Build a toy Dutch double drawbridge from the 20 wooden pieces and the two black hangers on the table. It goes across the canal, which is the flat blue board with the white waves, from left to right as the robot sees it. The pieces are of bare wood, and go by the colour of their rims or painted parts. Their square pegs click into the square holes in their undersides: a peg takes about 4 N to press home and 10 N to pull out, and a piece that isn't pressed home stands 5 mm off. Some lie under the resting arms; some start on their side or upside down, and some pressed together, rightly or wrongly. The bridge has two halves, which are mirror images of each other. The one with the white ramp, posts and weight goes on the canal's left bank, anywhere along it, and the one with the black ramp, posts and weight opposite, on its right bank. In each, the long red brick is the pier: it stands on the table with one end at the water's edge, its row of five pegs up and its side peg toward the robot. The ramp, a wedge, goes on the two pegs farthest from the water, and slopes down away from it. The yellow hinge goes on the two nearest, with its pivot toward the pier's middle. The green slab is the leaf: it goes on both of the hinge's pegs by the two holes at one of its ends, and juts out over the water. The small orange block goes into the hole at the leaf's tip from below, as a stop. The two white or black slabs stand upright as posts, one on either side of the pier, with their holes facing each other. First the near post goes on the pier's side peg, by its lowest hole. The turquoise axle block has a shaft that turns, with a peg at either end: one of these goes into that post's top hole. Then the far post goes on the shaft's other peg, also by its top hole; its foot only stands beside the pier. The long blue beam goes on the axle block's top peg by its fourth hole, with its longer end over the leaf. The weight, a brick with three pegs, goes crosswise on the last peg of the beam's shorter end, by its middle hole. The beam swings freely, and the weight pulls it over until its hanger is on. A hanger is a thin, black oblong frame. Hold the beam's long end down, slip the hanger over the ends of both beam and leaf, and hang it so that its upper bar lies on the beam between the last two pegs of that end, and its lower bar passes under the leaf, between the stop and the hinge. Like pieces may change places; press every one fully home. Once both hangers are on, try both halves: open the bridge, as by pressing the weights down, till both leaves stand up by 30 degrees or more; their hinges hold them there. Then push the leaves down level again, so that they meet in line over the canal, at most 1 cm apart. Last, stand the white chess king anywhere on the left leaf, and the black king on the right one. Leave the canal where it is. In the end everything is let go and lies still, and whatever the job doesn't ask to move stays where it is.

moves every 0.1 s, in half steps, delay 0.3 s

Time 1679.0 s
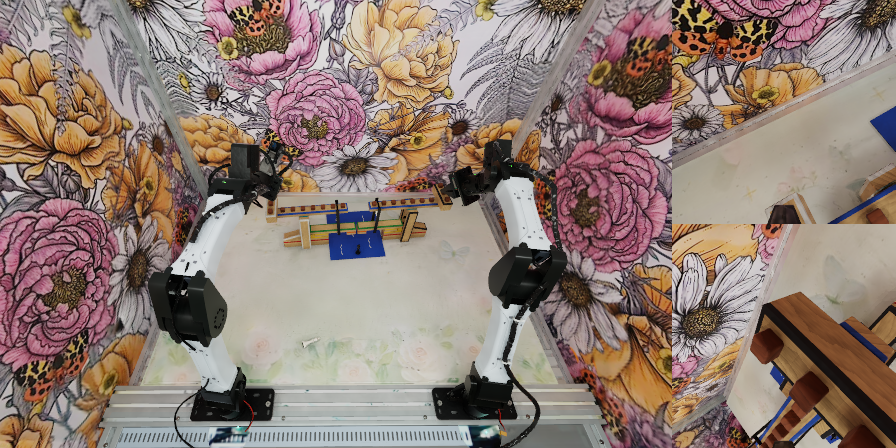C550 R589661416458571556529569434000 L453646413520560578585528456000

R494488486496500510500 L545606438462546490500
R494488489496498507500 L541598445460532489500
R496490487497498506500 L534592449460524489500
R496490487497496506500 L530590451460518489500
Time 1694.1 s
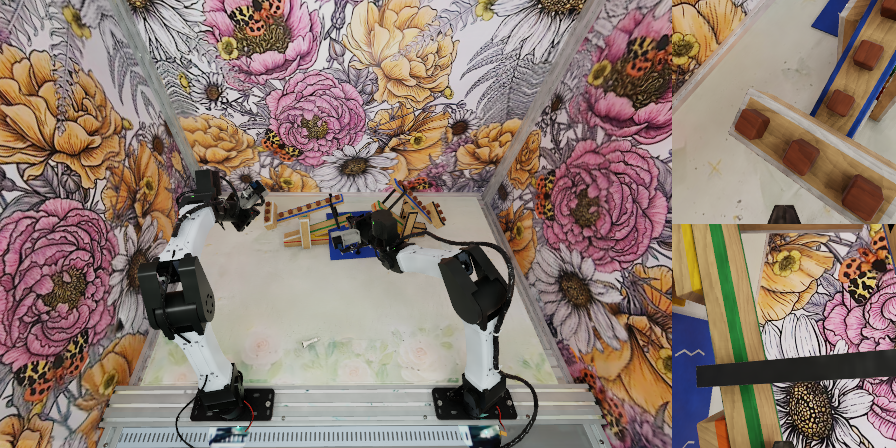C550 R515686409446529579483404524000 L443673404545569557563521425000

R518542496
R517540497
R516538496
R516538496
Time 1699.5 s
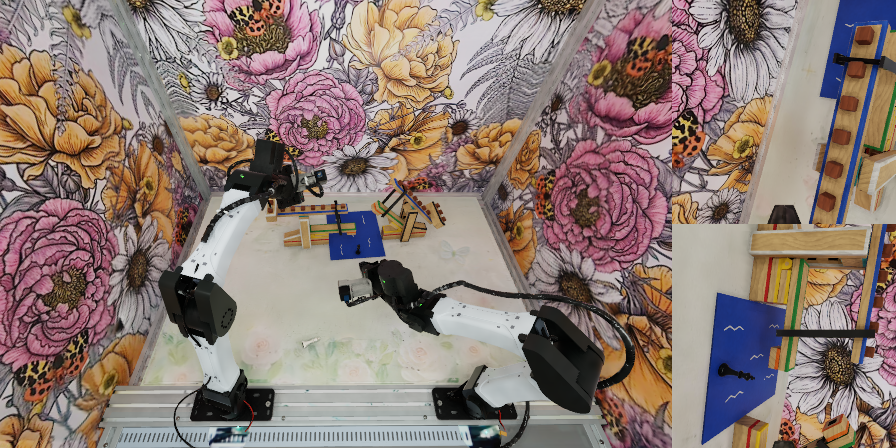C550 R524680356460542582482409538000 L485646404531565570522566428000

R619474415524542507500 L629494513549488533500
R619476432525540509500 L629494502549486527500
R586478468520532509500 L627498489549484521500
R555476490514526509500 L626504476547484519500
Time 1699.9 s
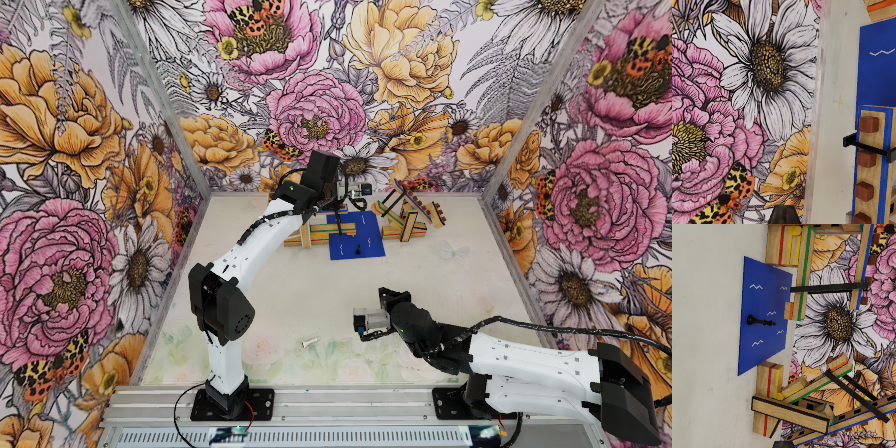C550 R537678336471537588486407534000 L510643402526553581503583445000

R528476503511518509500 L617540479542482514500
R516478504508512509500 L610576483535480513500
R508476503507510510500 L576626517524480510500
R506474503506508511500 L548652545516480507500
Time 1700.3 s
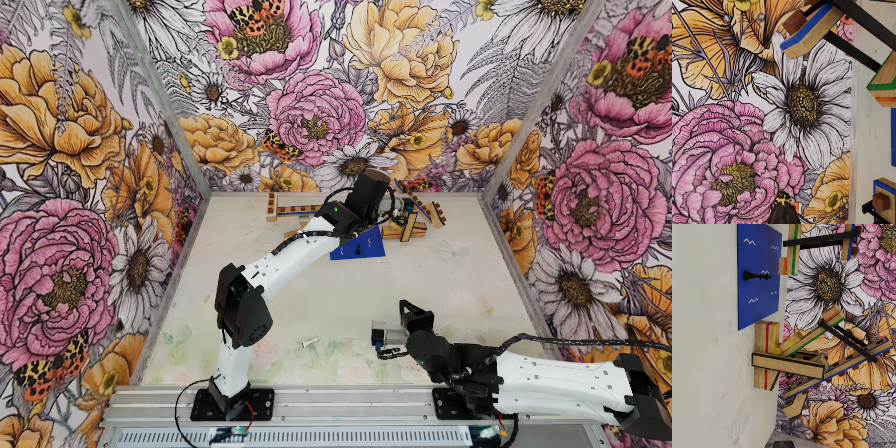C550 R547678332480531593490405529000 L534640394525535590495594465000

R504474501506506511500 L518634569511482503500
R504474501506506511500 L505602582508482500500
R501472501507506513500 L498556561508486497500
R501472501506506511500 L500522537509488494500
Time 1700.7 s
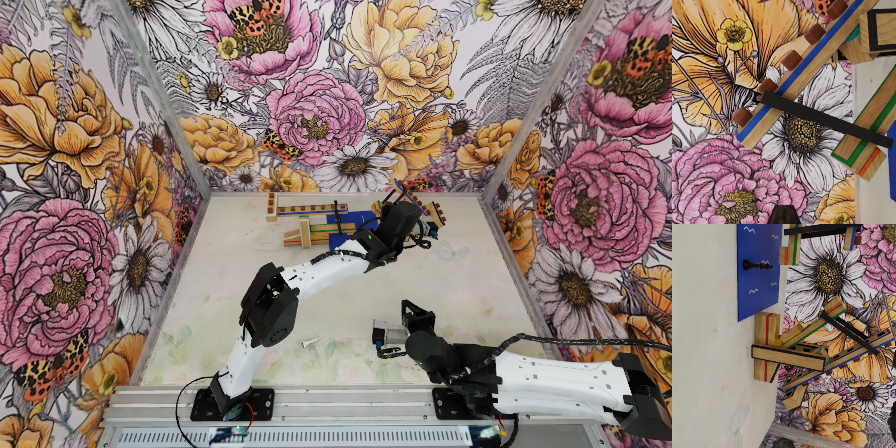C550 R548678332481531593489405529000 L547659396521530593490595471000

R501472501507506513500 L503502517510492493500
R501472501507506513500 L506500511509492494500
R501472501507506513500 L503508508506492497500
R501472501507506513500 L504514507504492499500
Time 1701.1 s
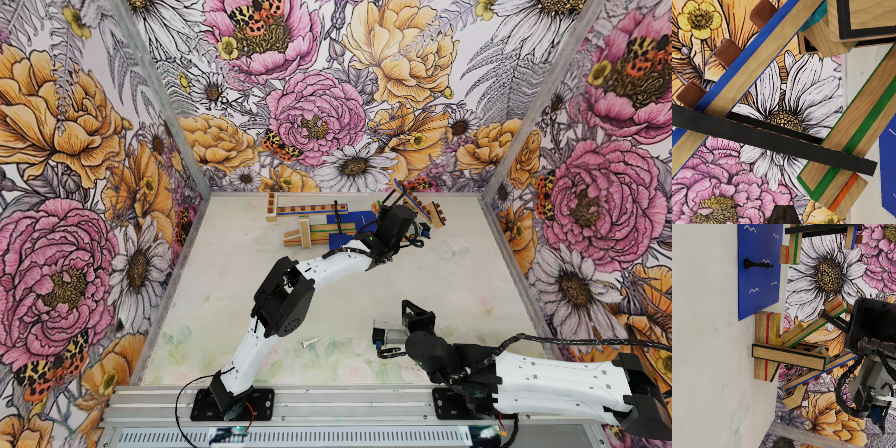C550 R548679332482531593489405529000 L545665403518529594491596472000

R501472501507506513500 L501518507504492499500
R501472501506504514500 L501518507504492499500
R501472501506504514500 L501520507504492499500
R501472501506504514500 L501520507503492500500
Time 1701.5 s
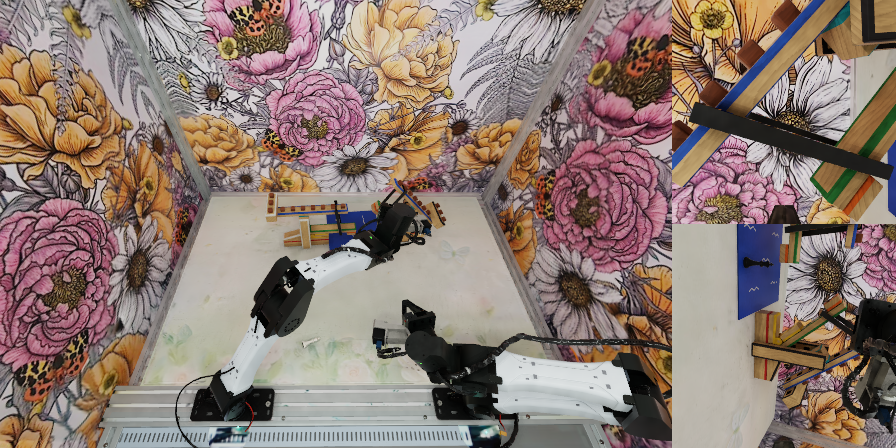C550 R548678332482530594489405529000 L546664403518528594492596473000

R499476501506504511500 L501520507503492500500
R497476500506504511500 L501522507503492500500
R497474500506504511500 L501522507503492500500
R500472500506504514500 L501522507503492500500
R501472501506504514500 L501522507503492500500
R500472500506504514500 L501522507503492500500
R499474501506504511500 L501520507503494500500
R499474501506504511500 L501518504
R500474500506504511500 L500508500
R500472500506504514500
R500472500506504514500
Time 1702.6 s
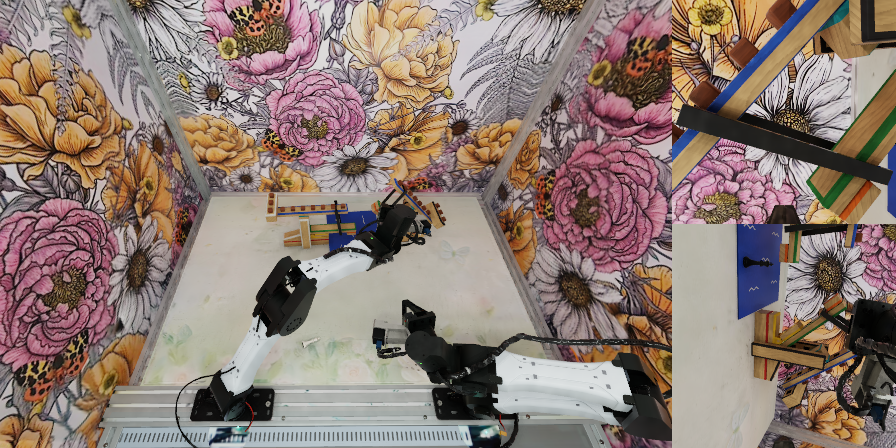C550 R548678332482530594489405529000 L546666404516527595493596474000

R501472501506504511500 L500504497
R499474501506504511500 L500506497
R499474501506504511500 L500506497
R499472501506504511500 L500506497
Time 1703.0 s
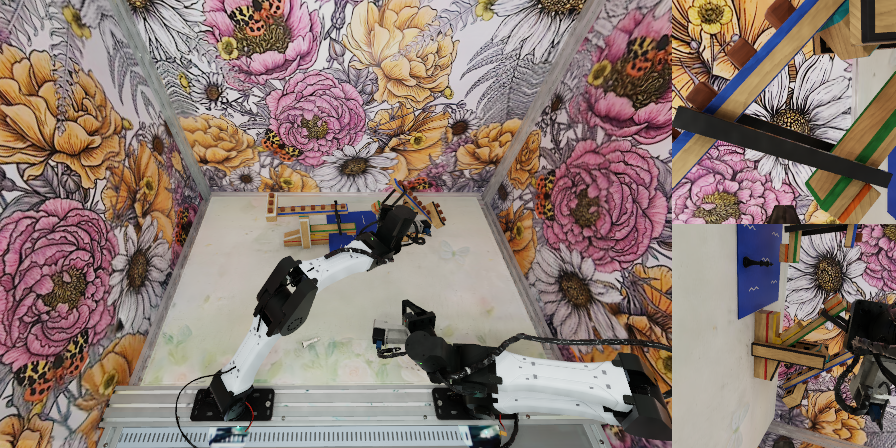C550 R548678332482530594489405529000 L546665404516526595493596474000

R500472500506504514500 L500508497
R500472500506504514500 L506512514499498499500
R500472500507504513500 L508516531499498496500
R499474501506504511500 L511520548
R499474501506504511500 L510528550
R500472500506504511500 L491538540
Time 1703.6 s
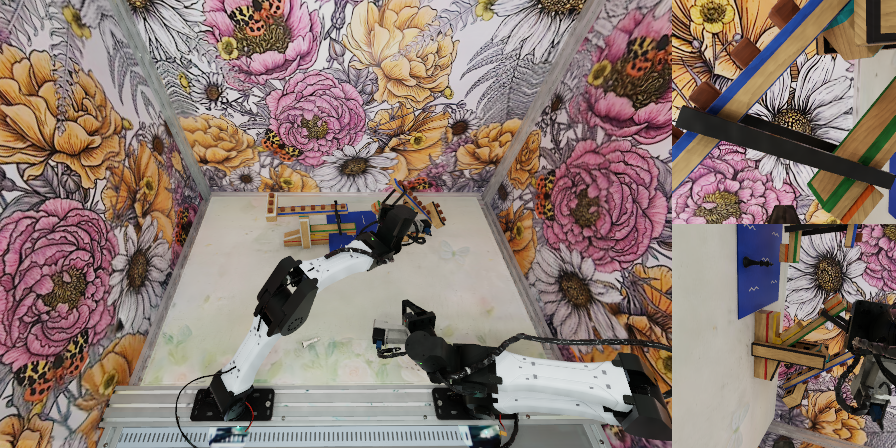C550 R548678332482530594489405529000 L547665406516525596495597476000

R500472500507504513500 L476548524493500501500
R500472500506504514500 L475546508493502501500
R501472501506504514500 L476542499496504501500
R500472503506504511500 L472528494497504500500
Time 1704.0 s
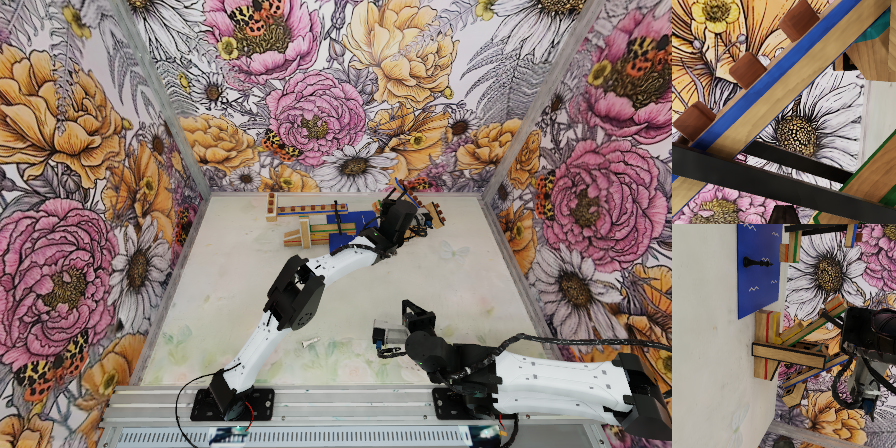C550 R548678332482530594489405529000 L547667412514524596497597477000

R499474501506504511500 L463520494497504500500
R497474500506504511500 L458522491496504501500
R497472500507504513500 L455520494496504501500
R500472500506504514500 L458512494
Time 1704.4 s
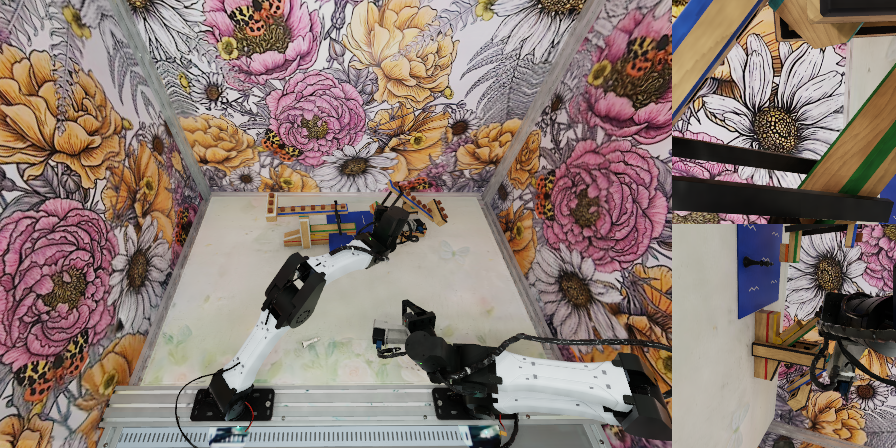C550 R548678332482530594489405529000 L542677412512527596495596474000

R501472501506504514500 L460502494
R501472501506504514500 L465494493503504494500
R499474501506504511500 L467488493504504493500
R497474500506504511500 L469488494504504493500
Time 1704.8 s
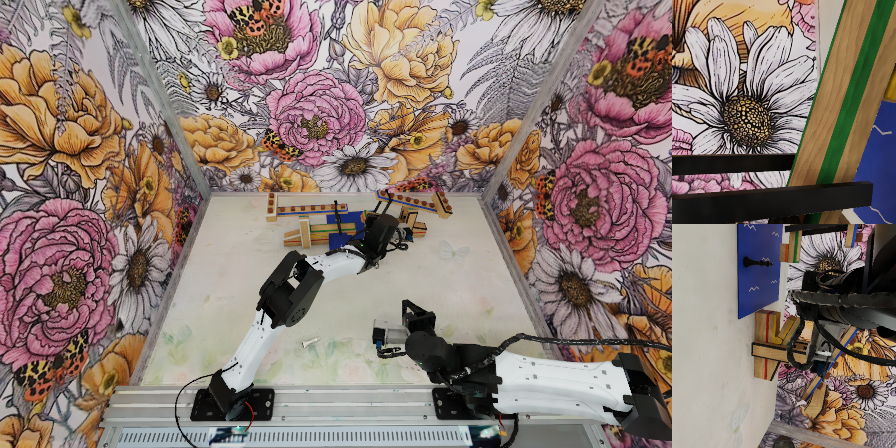C550 R548678332482530594489405529000 L536687411512531594491595470000

R497474500506504511500 L470490496504504493500
R500472500506504514500 L473494496504504493500
R501472501506504514500 L476496496504504493500
R501472501506504514500 L477498494506504494500
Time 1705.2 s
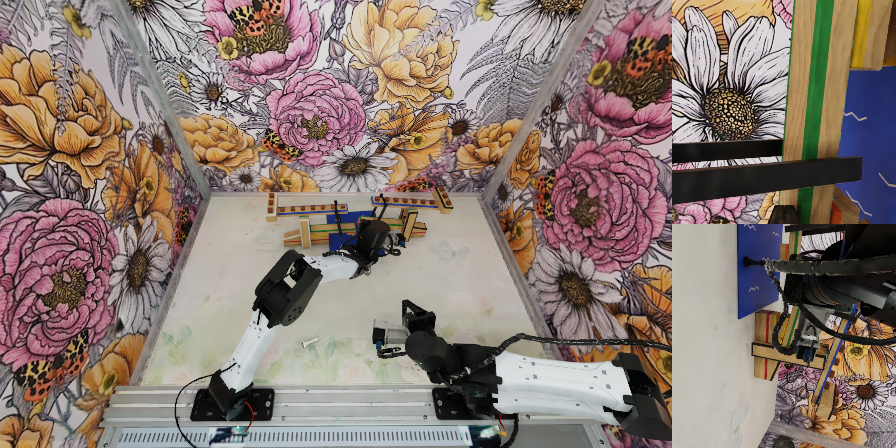C550 R548678332482530594489405529000 L532692410512532594491595469000

R499474501506504511500 L480498494506504494500
R497474500506504511500 L486488497504504496500
R497474500506504511500 L487490499504504496500
R500472500506504514500 L487496499
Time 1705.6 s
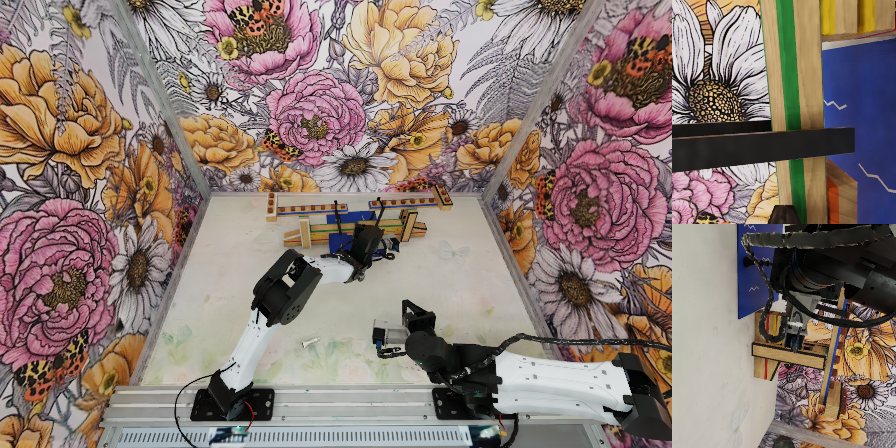C550 R548678332482530594489405529000 L528697410512531594492595469000

R501472501506504514500 L486504497
R501472501507504513500 L489504497
R499474501506504511500 L489508497
R499474501506504511500 L487514496
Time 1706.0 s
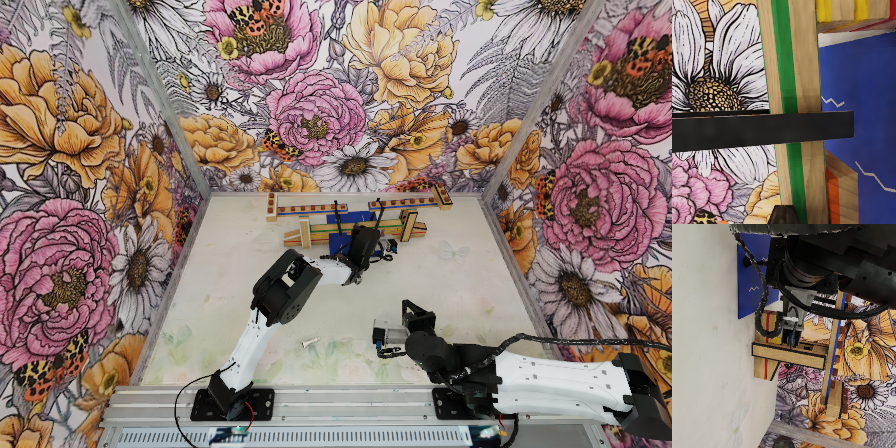C550 R548678332482530594489405529000 L527697410513529595494596471000

R499474501506504511500 L489516494
R500472500506504514500 L490518496
R499472501506504514500 L492514497497504500500
R499472501507504513500 L492510497
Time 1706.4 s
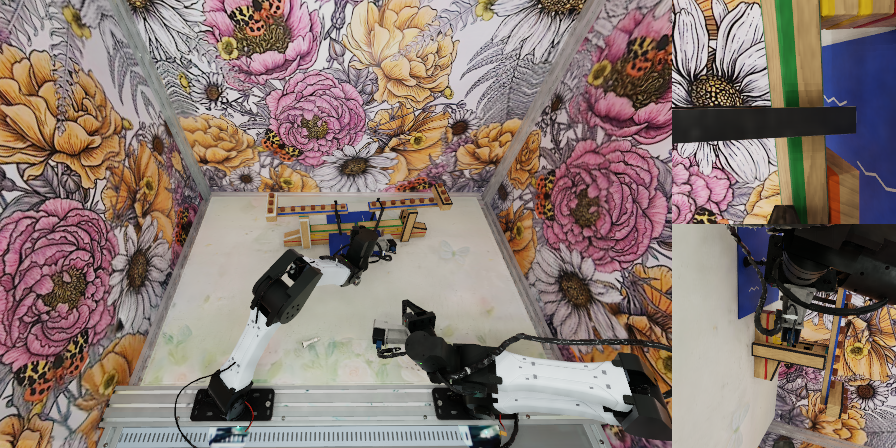C550 R548679332482530594489405529000 L527697410514528595495596473000

R499472501506504511500 L492510497
R497472500506504514500 L493510496
R500472500507504513500 L493510496
R500472500507504513500 L493510496
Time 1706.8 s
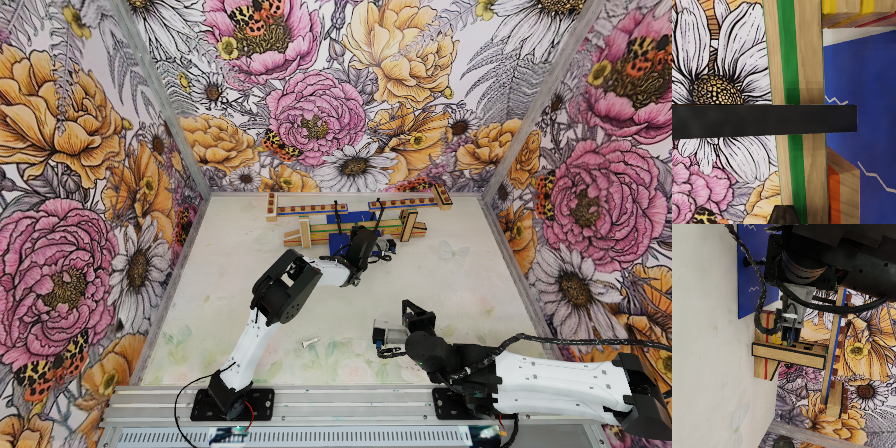C550 R548678332482530594489405529000 L527697410514527595495596473000

R500472500507504513500 L493510496
R500472503506504511500 L493510496
R499472501506504511500 L493510496
R499472501506504511500 L493510496
R499472501507504513500 L493510496
R500472500507504513500 L494510497496500504500
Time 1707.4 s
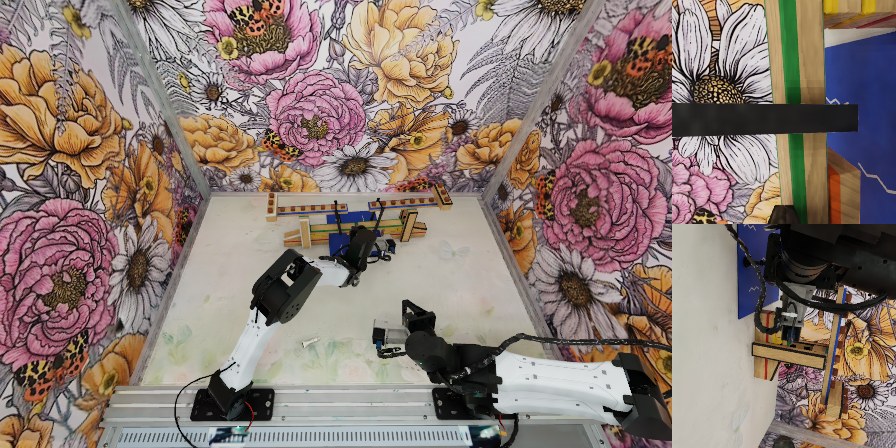C550 R548679332482530594489405529000 L527697410515526595496596474000

R500472500507504513500 L496508496496500504500
R500472500507504513500 L496508496
R500472503506504511500 L496508496
R500472503506504511500 L494508497496498504500
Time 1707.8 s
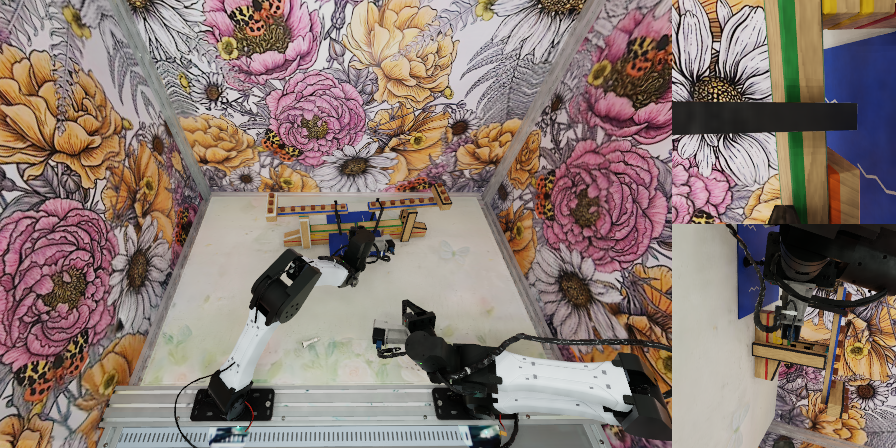C550 R548679332482530594489405529000 L526697410516527595496596474000

R499476501506504511500 L496508499
R499476501506504511500 L494508497496498504500
R499476501506504511500 L494508497496498504500
R499476501506504511500 L494508497496498504500
R497476500506504511500 L494508497496498504500
R497476500504502513500 L494508497496498504500
R497476500504502513500 L496508499
R497476500504502513500 L496508499
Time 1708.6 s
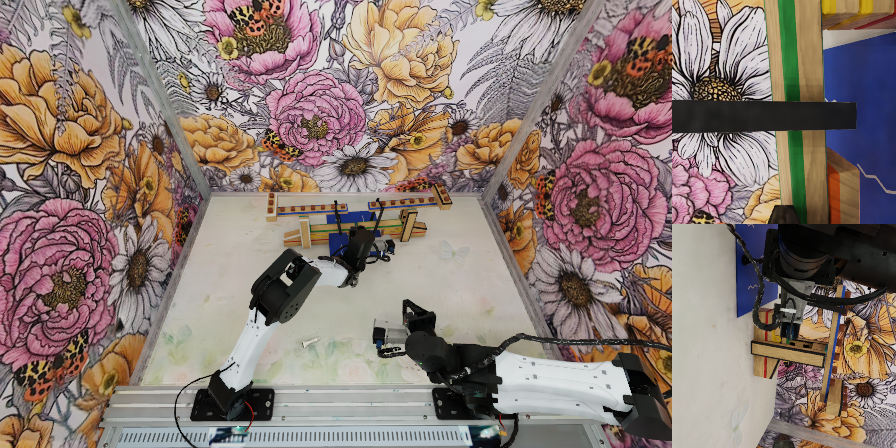C550 R549678332483530594489405528000 L526697410516527595496596473000

R496478501504502510500 L499508499
R496478501504502510500 L499508499
R496478501503502511500 L499508499
R497476500504502513500 L499500499
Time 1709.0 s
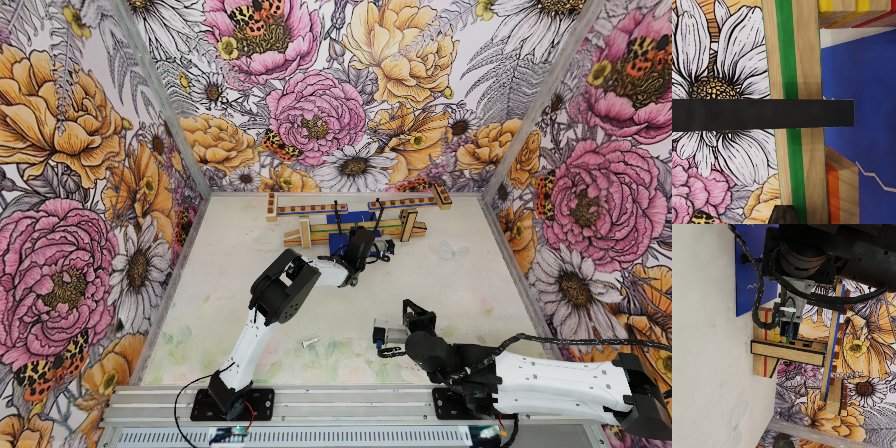C550 R549678332483530594489405528000 L526697410516528595496596473000

R497476500504502513500 L500490500500500500500
R496478501504502510500 L500486500
R496478501504502510500 L500480500
R497478500503502511500 L500456486
R497476500504502513500 L499430473
R497476500503502511500 L500438435487504493515
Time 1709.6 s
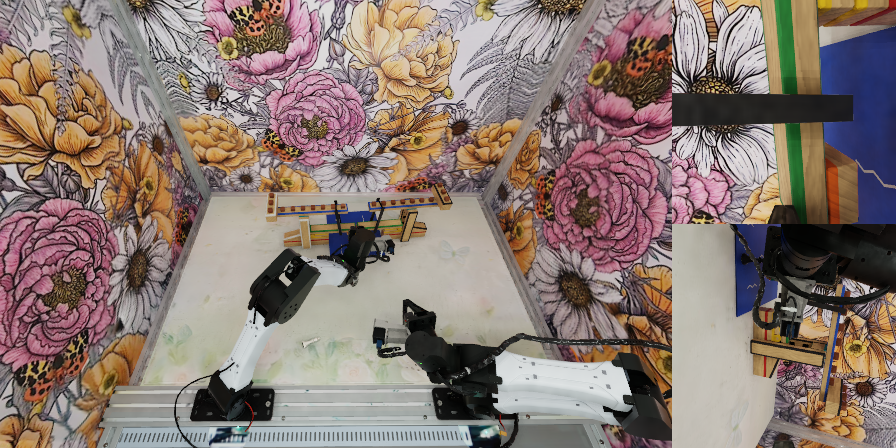C550 R549678332483530594489405528000 L526697409516529594495596472000

R496478501504502510500 L506446407477506486515
R496478501504502510500 L510478383456506479532
R496478501504502510500 L512510373442506476522
R497476500503502511500 L498540367429498477512
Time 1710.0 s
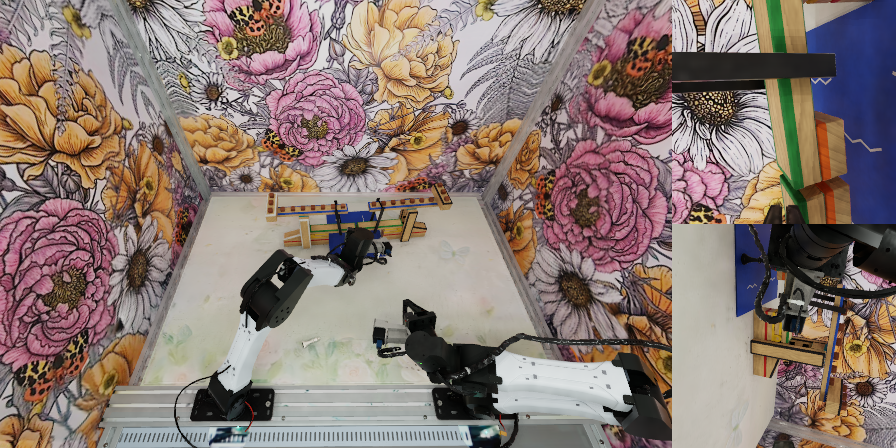C550 R549678332483530594490405528000 L522694402515538591491592463014

R497476500503502511500 L479556360419492481500
R496478501504502510500 L465554351418484486500
R496478501504502510500 L457544346418478488500
R496478501504502510500 L447528344422472493500
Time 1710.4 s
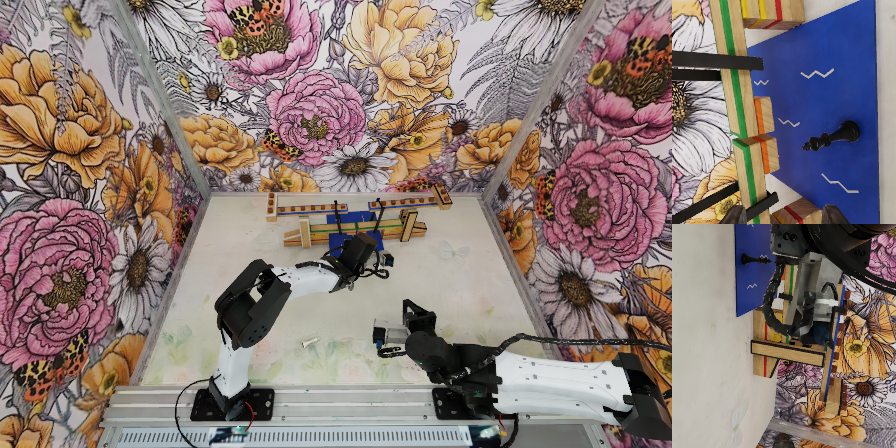C550 R549678332483530594490405528000 L520697382520563575497577436035

R497478500504502510500 L441520344425468498500
R527480504501502507500 L433512344429464503500
R557480506501502504500 L428506346431462507500
R561494519494500517514 L423498348435460511500
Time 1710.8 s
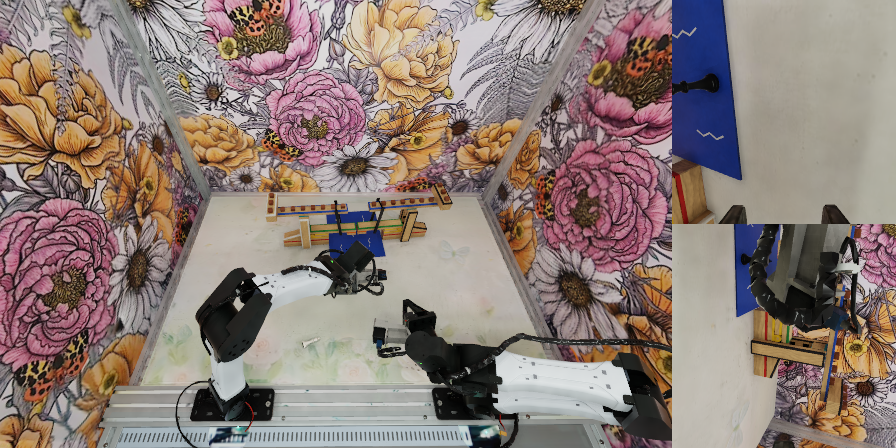C550 R549678332483530594490405528000 L512702360514587547507546412035

R548516526484498524512 L421492353439458515500
R490528549476494544530 L427488367446460517500
R439528563472488565521 L434488380453464518500
R405520583473488586514 L449506409465472515500
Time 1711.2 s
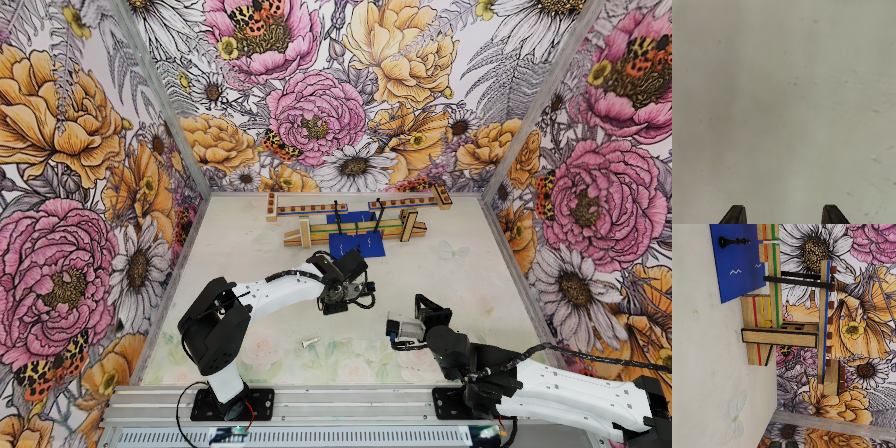C550 R559675335486528595503404528013 L500701339503598519523518404035

R394506594477488602500 L462524431473480513500
R398486604486492610500 L480522458483488508500
R402466611494494616500 L497510477492492503500
R413454617500496619500 L509500492
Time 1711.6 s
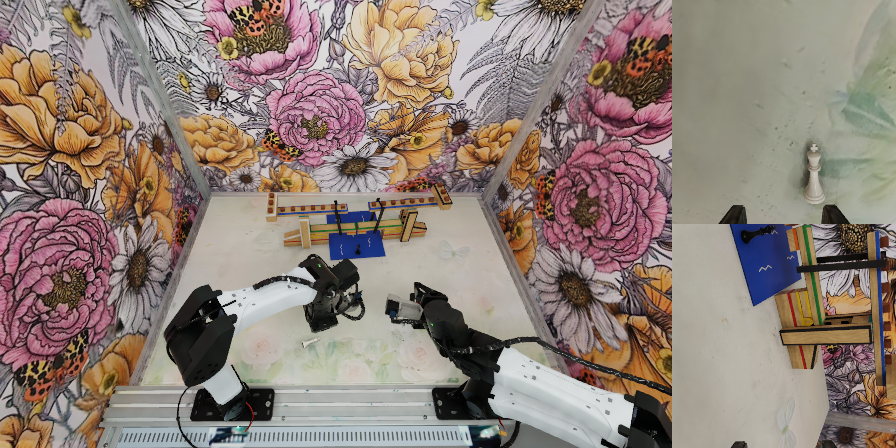C550 R556688347483544588525416548036 L490702325494600500536502407036

R425454617503496616500 L509498494
R442464612503496610500 L509498494
R453470606501496606500 L509498494
R459480595503494602500 L509500494
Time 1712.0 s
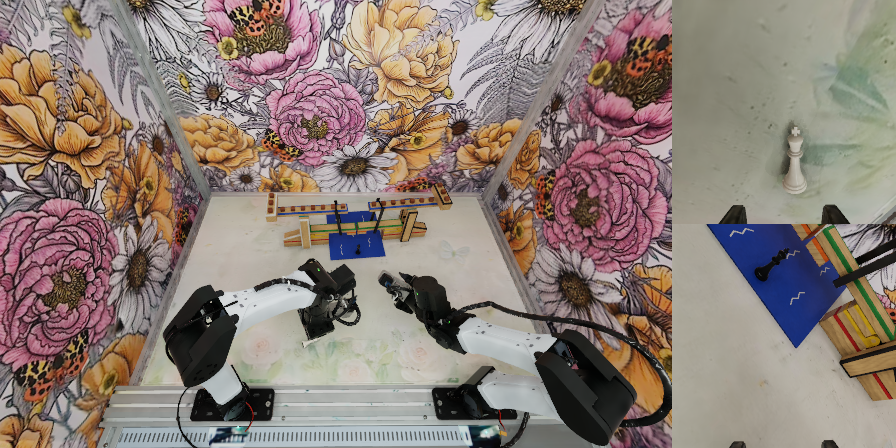C550 R549699363470547583560442555036 L489703323492600496540500408036

R464486586503492599500 L509498494
R426476565507490581500 L507498496
R391460549513488564500 L506498497
R375438551520488545500 L506498497
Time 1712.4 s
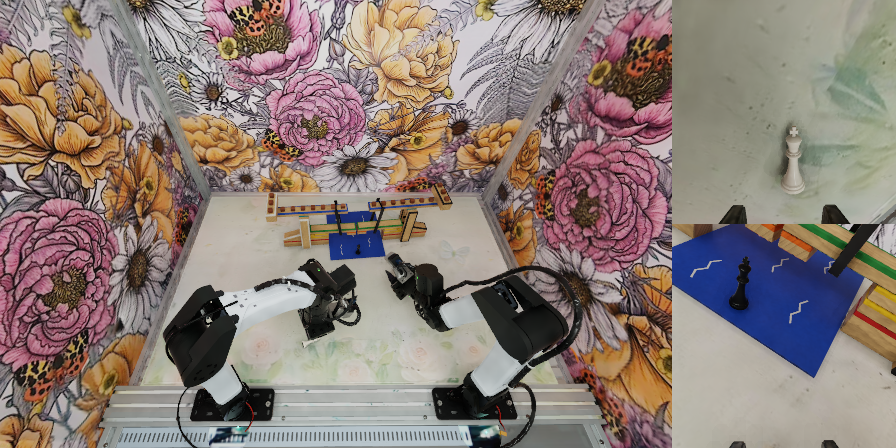C550 R548710377457541580581480555036 L489703322493600496540500408036

R384442553520492531500 L506500497
R433454544515498521500 L504498499
R469466528511502514500 L506500500
R489474514508502509500 L504500501
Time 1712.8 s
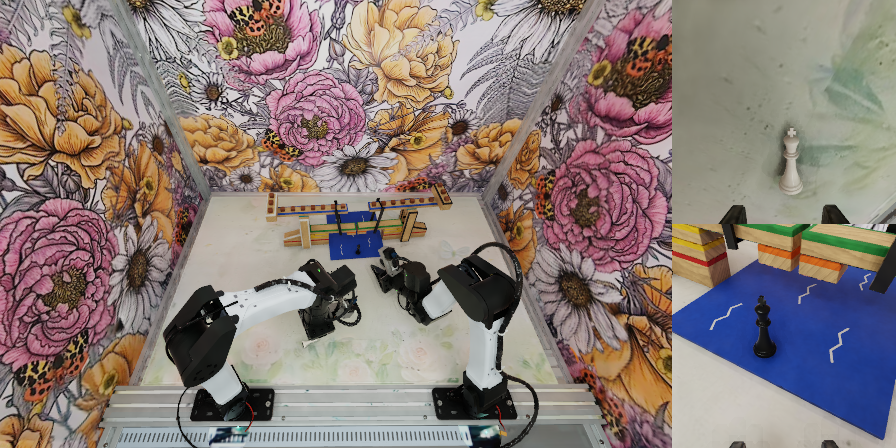C550 R533711383445530578581498559036 L489703322493600496540499408036

R490472513510500507500 L504498501
R489472511510498507500 L504498501
R489472511510498507500 L504498501
R487472510510498507500 L504498501
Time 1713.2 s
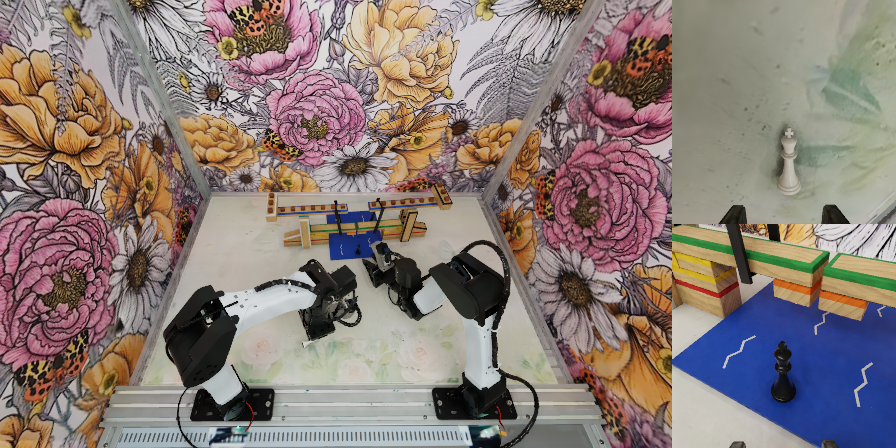C550 R531710386445528579582500557036 L489703322493600496540499408036

R487472510510498507500 L504498501
R487472510510498507500
R487472510510498507500
R487472510510498507500
R489474508510498507500
R490480507507498507500
R493490501
R494496500
R494496500
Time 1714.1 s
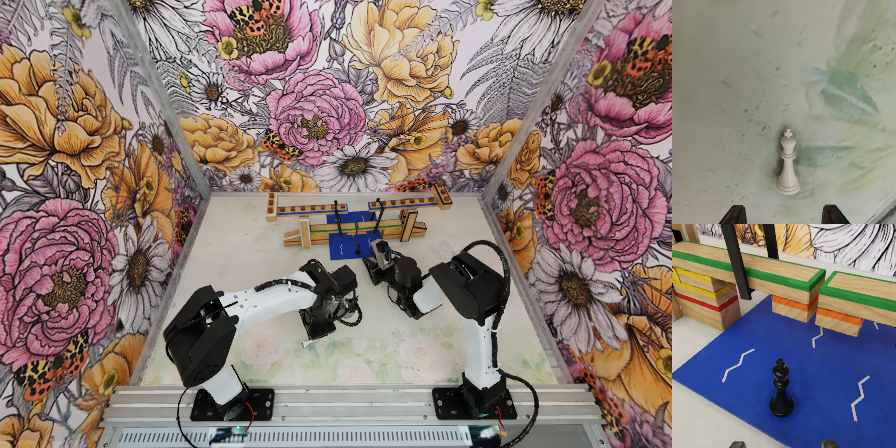C550 R530707387445524580582500557036 L490703322493600496540499408036

R494496500
R494498500
R494498500
R494498500
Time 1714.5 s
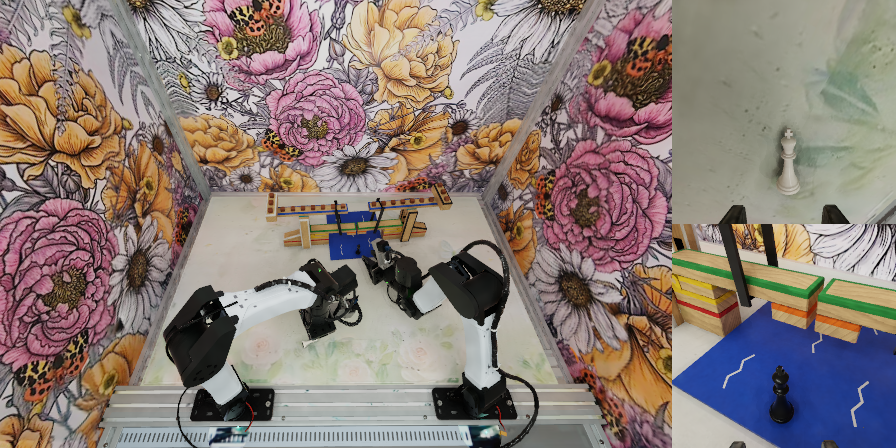C550 R530707387445524580582500557036 L490703322493600496540499408036

R494496500
R494496500
R496496499
R496498499
R496498499
R486502514 L496524493500498503500
R476506527 L492542489
R474508528 L490550487501496504500
R476514521 L489552491
R482518516 L497544500
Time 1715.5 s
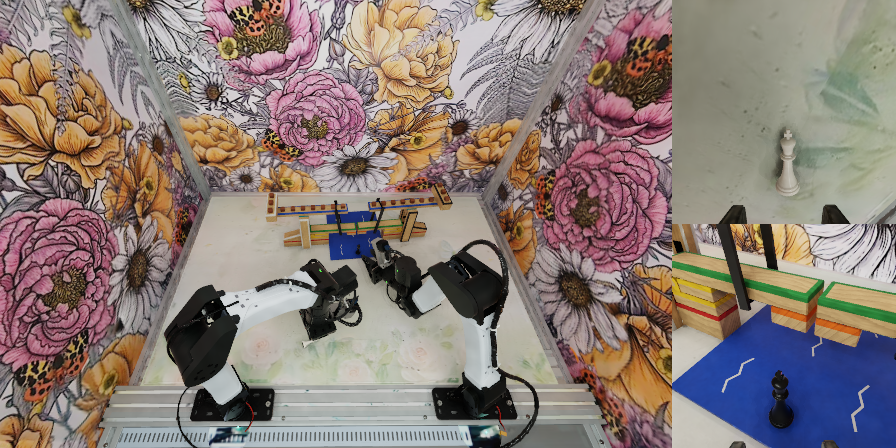C550 R529707390444522580582500557036 L490704321493600496540499408036

R483520514 L499540504
R487522513 L499536504
R493520507494500497500 L499528504
R494520506494500497500 L496526504
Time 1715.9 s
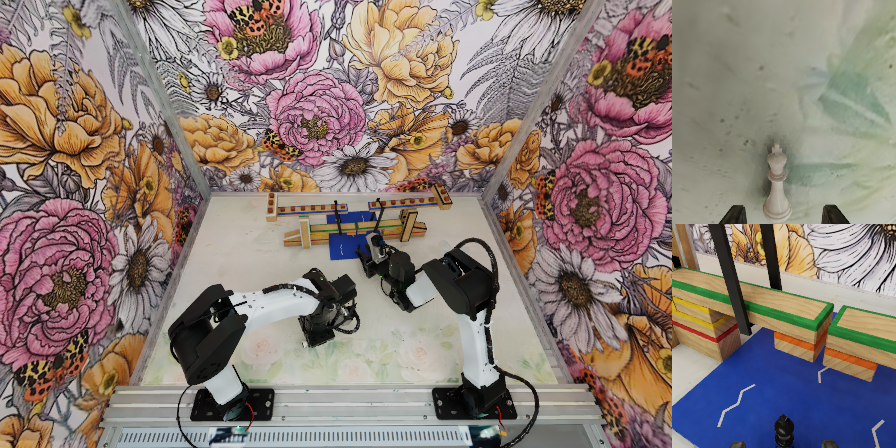C550 R525706394443520580582500558036 L489711319491599495541499409036

R493520504494500497500 L494526503
R491518508 L493528501
R490516510 L492528500
R491516506494500497500 L493524501
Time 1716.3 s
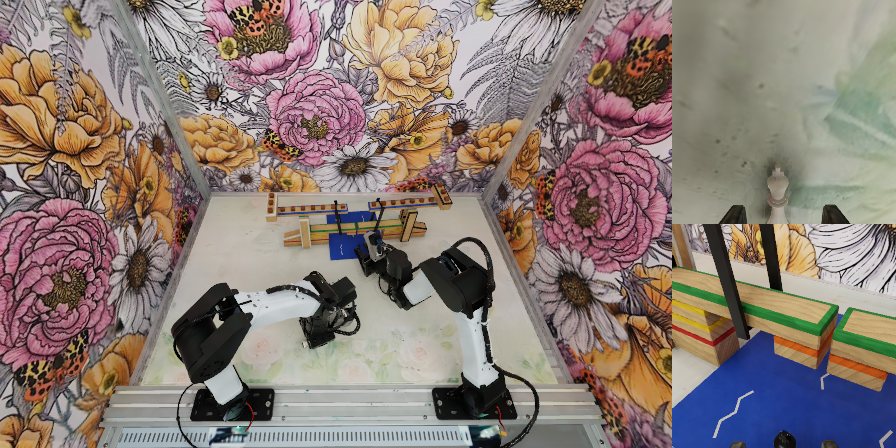C550 R524707395443520580582500558036 L489714320492600495542499409036

R496516501494500497500 L493518501
R497518497493500496500 L493514501
R499518496493500496500 L493512501
R499516496493500496500 L492510500
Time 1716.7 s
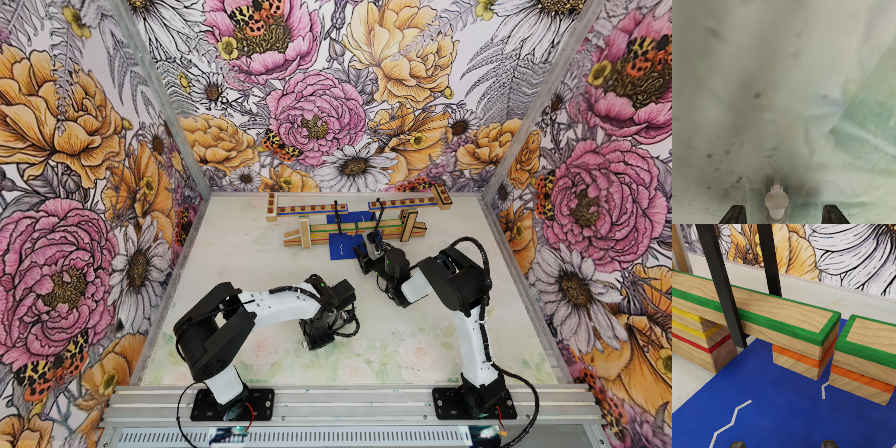C550 R523707397443519580582500558036 L489716320492600495542499409036

R499514499496500496500 L492510500
R497514497 L492510500
R499512499 L492510500
R499512499 L492510500
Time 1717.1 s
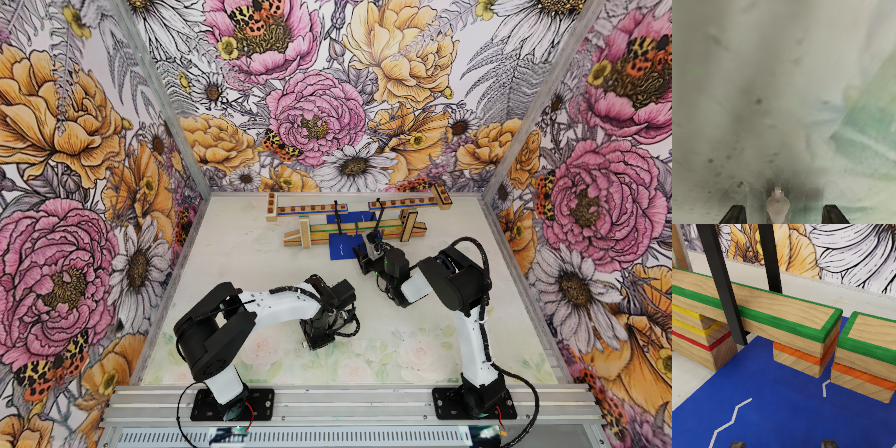C550 R523708397443520580582500558036 L489716320492600496542499409036

R499512499 L492510500
R499512499 L492510500
R499512499 L493506501
R499510499 L497502503
R499510499 L497502503
R499510499 L497502503
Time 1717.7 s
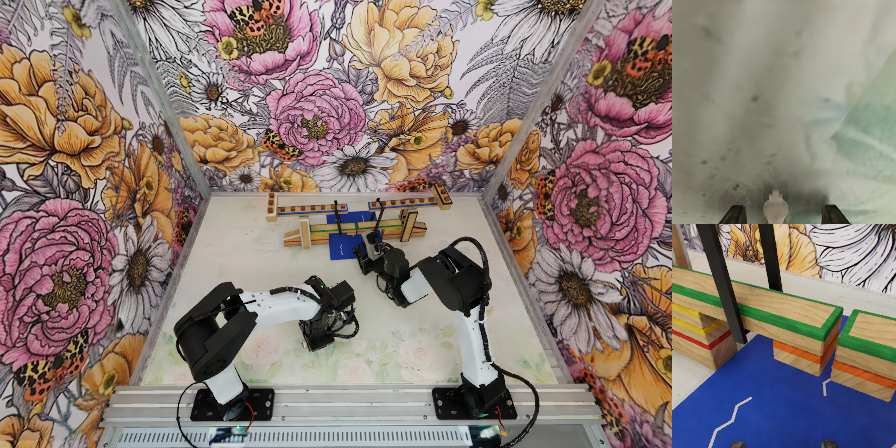C550 R523708397443520580582500558036 L488717319492600495542499409036

R500510497 L497502503
R500510497 L497500503
R500508497 L496500501
R499508499 L496500501
R499508499
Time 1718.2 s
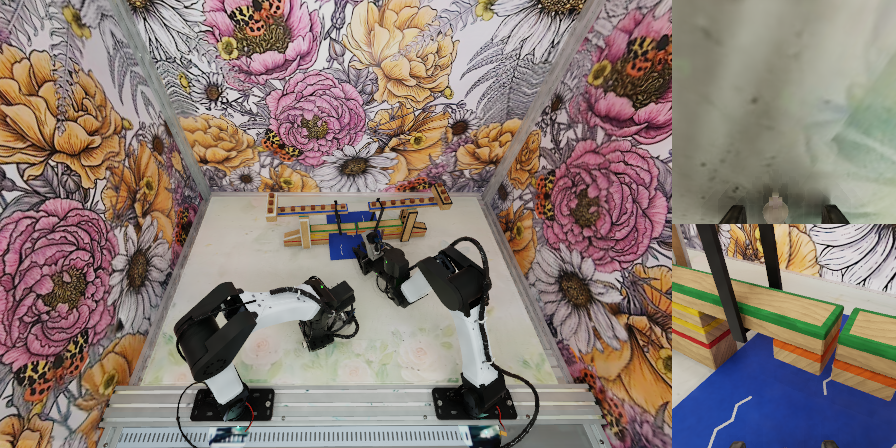C550 R523709397443521580582500558036 L488717319492600495542499409036

R499506499
R500506497
R500508497
R500506497
R500506497
R500506497
R500506497497500497464 L499500501500500500464
R500506497497500497464 L499500501500500500464
R500506497499500499486 L500500500500500500486
R500506497499500499492 L501500499499502499491
R500506497499500499492 L501500499499502499491
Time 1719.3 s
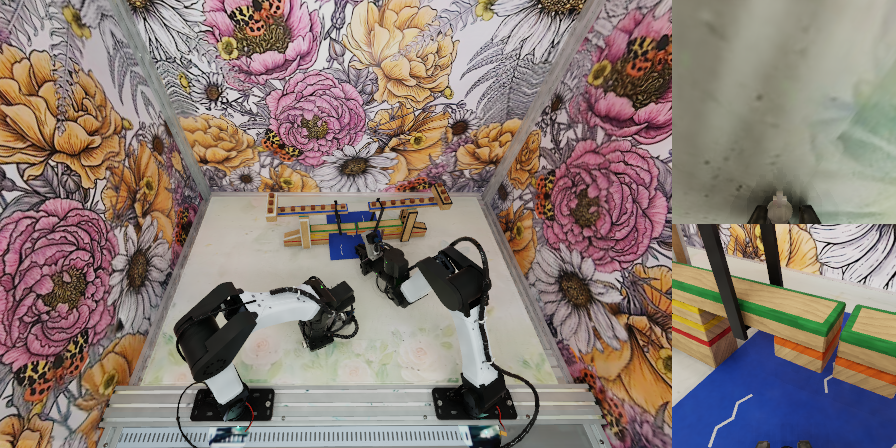C550 R522709397444521580582500558010 L488717320491600496541500409010

R500506497499500499492 L501500499499500499491
R500506497
R500506497
R500506497
R500504497
R500504497
R500504497
R500504497
R500504497
R500504497
R501504499
R501504499
R501504499
R501504499
R501504499
R501504499
R501504499
R501504499
R501504499
R501504499
R501504499
R501504499
R501504499
R501504499
R501504499
R501504499
R500488500 L503480500
R500472500 L503460500
R508442497496508499492 L499416499
R518414493496516499492 L496374501506500497491
R545386480499536501492 L520402545525494486491
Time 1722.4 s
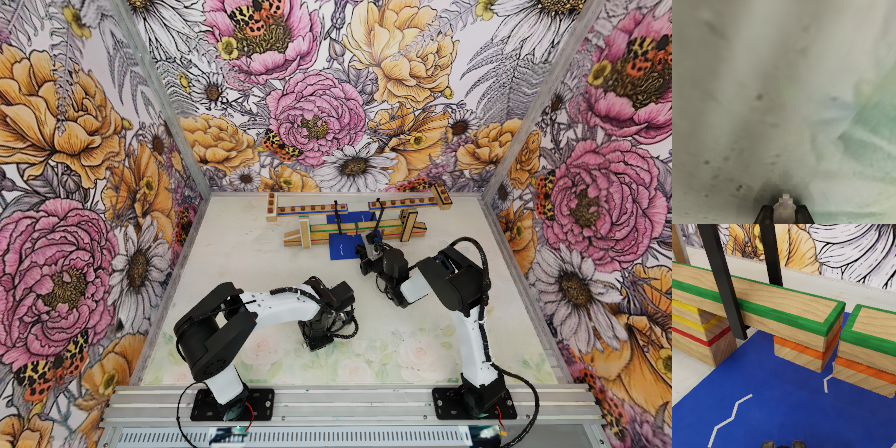C550 R522709397444522580582500557010 L488717319491599495542499409010

R567366473503552506492 L535452584542488480491
R595374456504568504492 L551502622555482476491
R616388449504576504492 L567518656568474469491
R632408440506580503492 L573512673576470463491
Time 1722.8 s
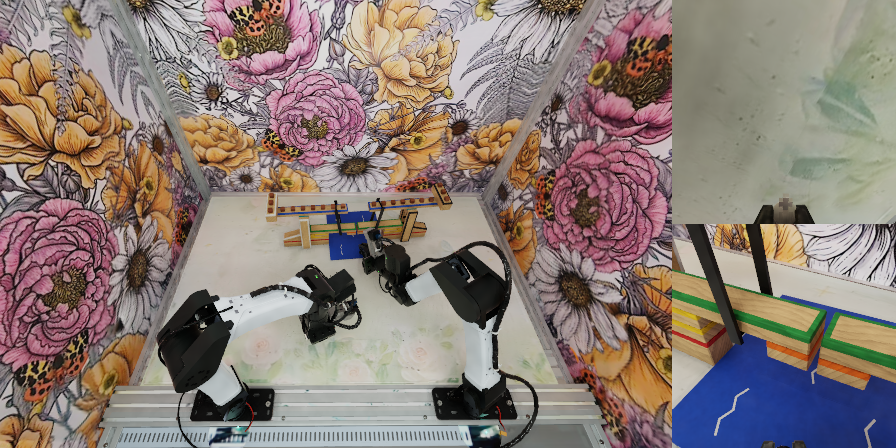C550 R527699392454529584588500548010 L491703323500600503543503410010

R639420435508582503492 L577498683582464458491
R639432430511578503492 L572472683586460454491
R635436425514574503492 L565452681589458448491
R623444431514566503492 L548432673589454445491
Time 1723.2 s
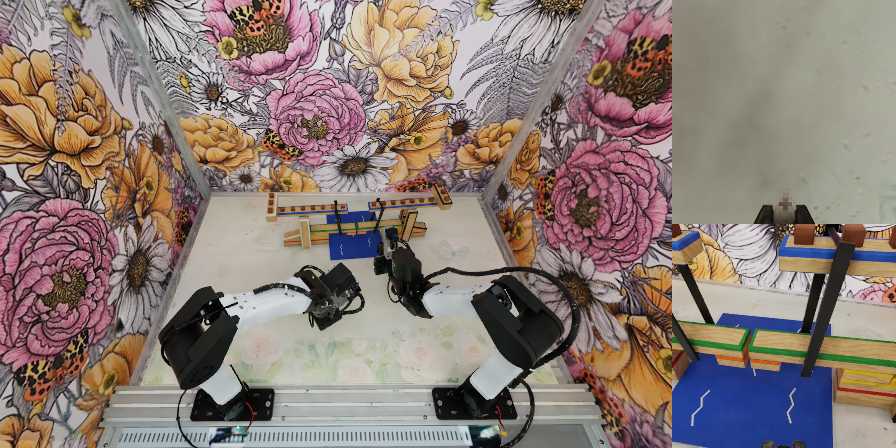C550 R543686381485529595599498517010 L498709342511595530554520418010

R609448437516558504492 L535416666589452442491
R575460459513542504492 L517398650586450439491
R548472478510528504492 L504384637586448437491
R525478492510516504492 L484372617586446434491
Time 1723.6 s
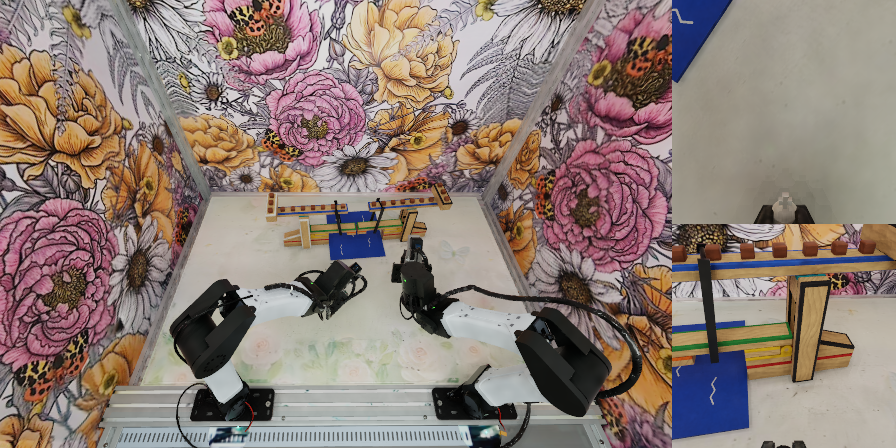C550 R560680370514525596599496487010 L504708362520575563572533438010

R514480497508510506492 L470366603585446432491
R510478499510508507492 L452366582582446430491
R506474500510506507492 L439364566581446428491
R506474500510506507492 L445400561571454435491
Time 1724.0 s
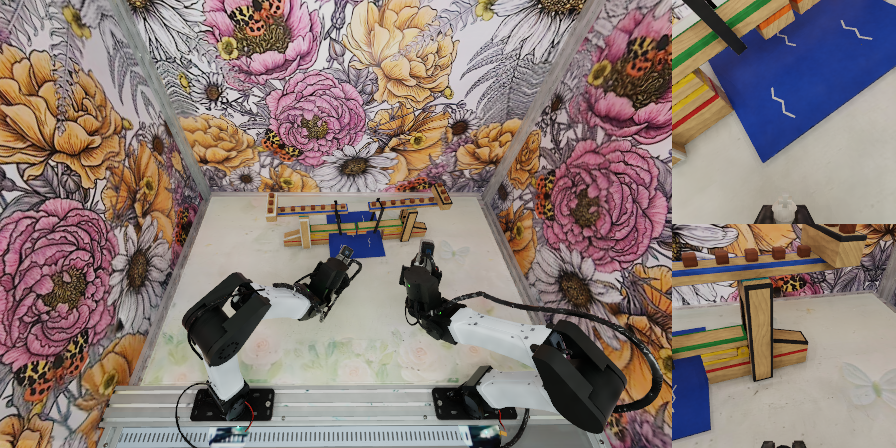C550 R565679367523524594597495478010 L502700378518545587589530466010

R506474500510506507492 L456434558560462444491
R506474500510506507492 L472454565544474456491
R504474501510506507492 L484450575534482466491
R504474501510506507492 L496430561530488470491
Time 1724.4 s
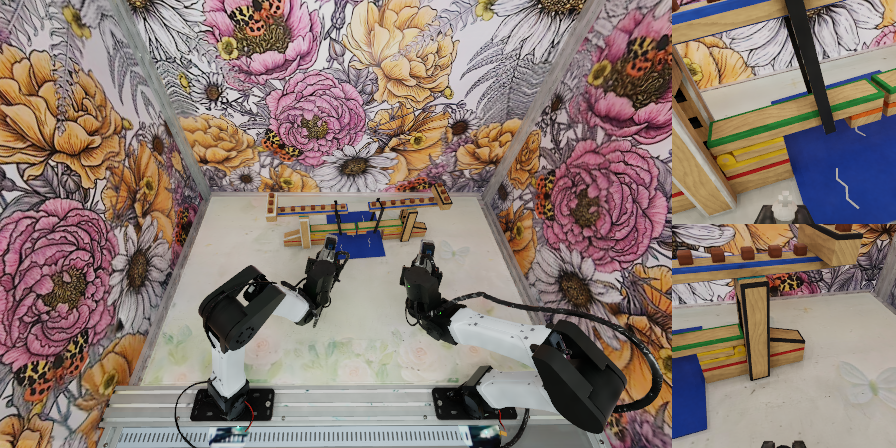C550 R565679367523524594597495477010 L495694386507516598598515491010

R503474500510506507492 L501432538527494476491
R503474500510504507492 L506452514518496482491
R503474500510504507492 L506462509514498486491
R504474501510504507492 L508466509513498487491
